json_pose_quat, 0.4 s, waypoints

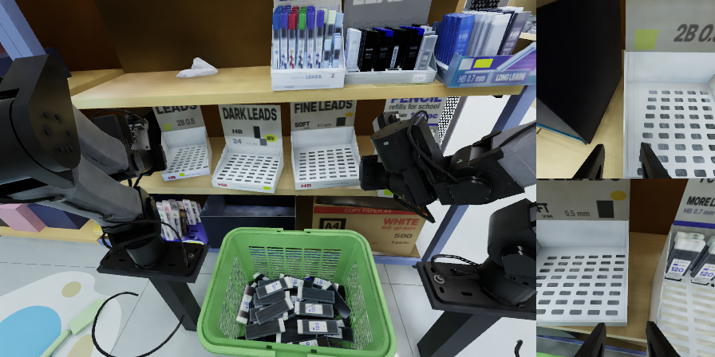R 226 -144 88, 91 14 -40, 16 -99 2, 39. L 264 427 74, 85 27 -45, 30 -95 1, 34. Camera -244 -1 405, 78 17 -61, 15 -99 -8
{"right": {"position": [0.226, -0.144, 0.088], "rotation": [0.036, -0.833, -0.073, -0.548], "gripper": 0.039}, "left": {"position": [0.264, 0.427, 0.074], "rotation": [0.077, -0.841, -0.132, -0.519], "gripper": 0.034}}

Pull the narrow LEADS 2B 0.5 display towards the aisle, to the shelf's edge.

{"right": {"rotation": [0.035, -0.833, -0.072, -0.548], "gripper": 0.038}, "left": {"position": [0.294, 0.441, 0.096], "rotation": [0.088, -0.803, -0.130, -0.576]}}
